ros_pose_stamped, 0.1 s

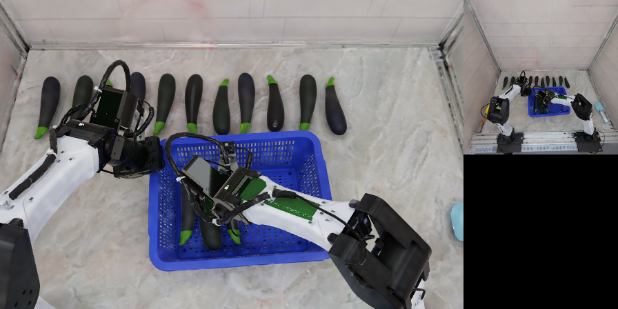R 303 12 38, 39 0 -92, -5 100 -2, 46. L 356 164 98, 23 -35 -91, -5 93 -37, 13. Camera 0 7 883, 43 0 -90, -1 -100 0
right_pose: {position: {x: 0.3025, y: 0.0118, z: 0.0385}, orientation: {x: -0.027, y: 0.980, z: -0.004, w: 0.197}}
right_gripper: {position: 0.0465}
left_pose: {position: {x: 0.3560, y: 0.1641, z: 0.0985}, orientation: {x: -0.048, y: 0.976, z: -0.184, w: 0.109}}
left_gripper: {position: 0.0131}

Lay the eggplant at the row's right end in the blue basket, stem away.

right_pose: {position: {x: 0.3135, y: 0.0014, z: 0.1177}, orientation: {x: -0.025, y: 0.978, z: 0.006, w: 0.205}}
right_gripper: {position: 0.0454}
left_pose: {position: {x: 0.3559, y: 0.1643, z: 0.0987}, orientation: {x: -0.048, y: 0.976, z: -0.185, w: 0.109}}
left_gripper: {position: 0.0069}
